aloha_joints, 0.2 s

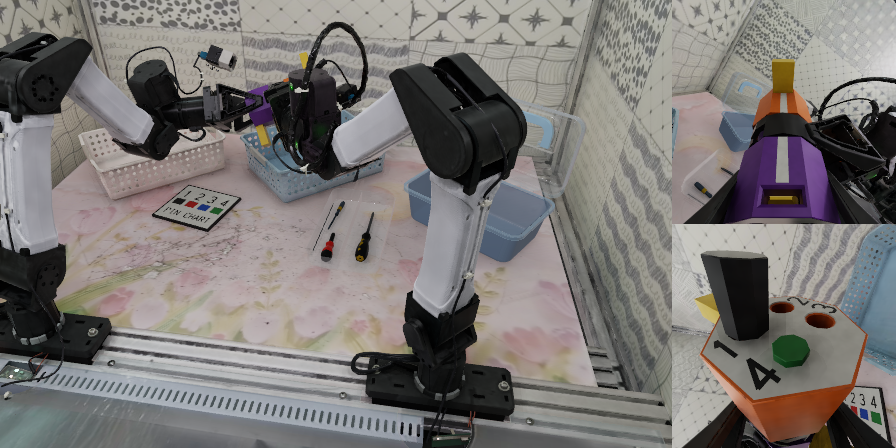R joints 46 87 47 37 16 76, 367 -5 262, 87 48 -7, 6 -25 -97, 63. L joints -16 108 54 71 66 -50, 374 41 252, 12 -98 12, -81 -3 59, 64. Camera -486 -237 638, 80 13 -59, 16 -99 0
[-0.283, 1.890, 0.940, 1.237, 1.157, -0.875, 0.68, 0.796, 1.523, 0.827, 0.649, 0.280, 1.322, 0.67]

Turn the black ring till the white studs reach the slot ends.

[-0.281, 1.895, 0.958, 1.233, 1.183, -0.991, 0.53, 0.796, 1.521, 0.822, 0.660, 0.283, 1.334, 0.56]
